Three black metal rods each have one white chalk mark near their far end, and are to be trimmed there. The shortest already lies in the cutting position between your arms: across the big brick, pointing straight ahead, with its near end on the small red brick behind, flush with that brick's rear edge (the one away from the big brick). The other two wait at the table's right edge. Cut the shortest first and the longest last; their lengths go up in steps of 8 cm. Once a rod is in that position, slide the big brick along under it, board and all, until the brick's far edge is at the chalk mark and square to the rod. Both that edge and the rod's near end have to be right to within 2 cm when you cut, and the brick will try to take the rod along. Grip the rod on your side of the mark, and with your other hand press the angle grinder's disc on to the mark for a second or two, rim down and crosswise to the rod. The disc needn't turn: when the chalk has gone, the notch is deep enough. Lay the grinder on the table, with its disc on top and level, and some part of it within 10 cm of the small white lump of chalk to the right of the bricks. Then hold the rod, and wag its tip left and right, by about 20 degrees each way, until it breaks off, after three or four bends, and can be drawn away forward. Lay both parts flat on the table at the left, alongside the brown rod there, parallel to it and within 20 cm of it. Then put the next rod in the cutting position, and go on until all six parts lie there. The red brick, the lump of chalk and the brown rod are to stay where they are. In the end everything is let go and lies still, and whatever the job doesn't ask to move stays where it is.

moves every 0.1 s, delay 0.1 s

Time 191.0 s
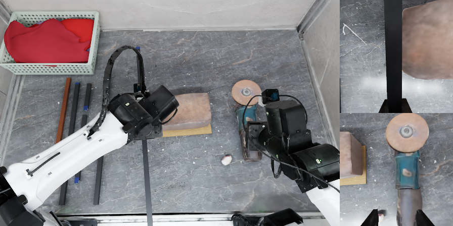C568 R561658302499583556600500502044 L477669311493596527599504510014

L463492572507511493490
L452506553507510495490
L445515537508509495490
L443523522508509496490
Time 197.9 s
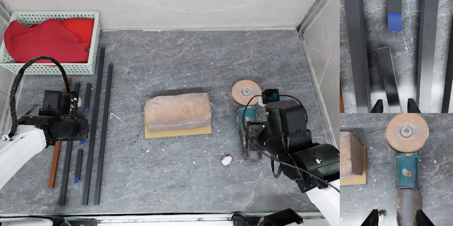C568 R561658302499583556600500502044 L426693311499596528600500502028

L496512502
L496509501
L496506501
L496505500
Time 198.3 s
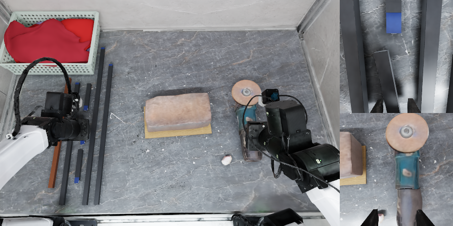C568 R561658302499583556600500502044 L426694312499596528600500502028

L496506499
L496506498
L497505498
L498503499
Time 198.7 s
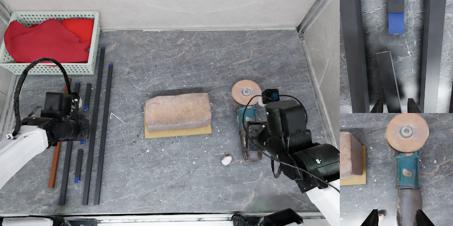C568 R561658302499583556600500502044 L425695312499596528600500502028

hold
hold
hold
hold
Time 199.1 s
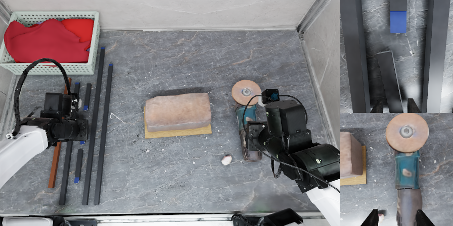C568 R561658302499583556600500502044 L425696312499596528600500502028

hold
L500500500500499500472
L500500500500499500472
L500500500500499500488
L500500500500500500488
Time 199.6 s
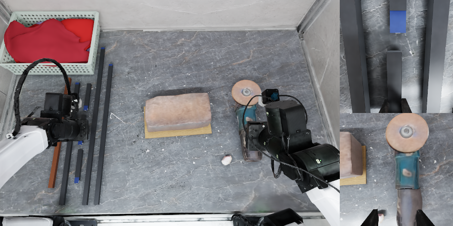C568 R561658302499583556600500502044 L425696312499596528600500502013

L500500500500500500488
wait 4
L500500500500500500514
L500500500500500500512
L500500500500500500510
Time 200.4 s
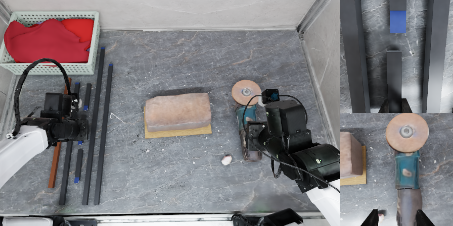C568 R561658302499583556600500502044 L425696312499596528600500502025

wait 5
L500488500
L500477500
L502453500
L504431502
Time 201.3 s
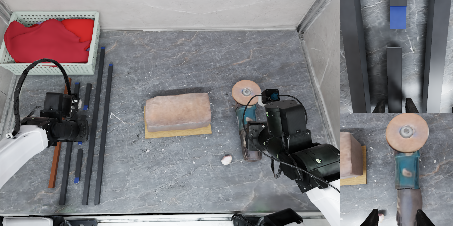C568 R561658302499583556600500502044 L424693311499597526600500502025

L507417500
L509418493
L511436484496500500500
L510451480494500500500
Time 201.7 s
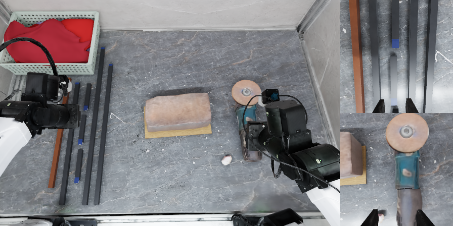C568 R561658302499583556600500502044 L427668316500594533600499502025

L505472480494499501500
L502483483496499501500
L501490488
L502489492
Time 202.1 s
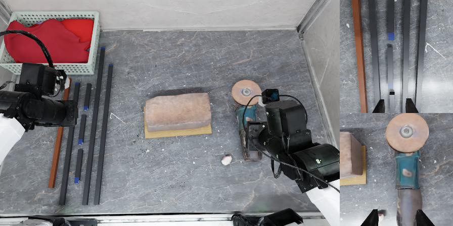C568 R561658302499583556600500502044 L428664312500596527600499503025

L502488496
L502488497
L501488498
L500491500
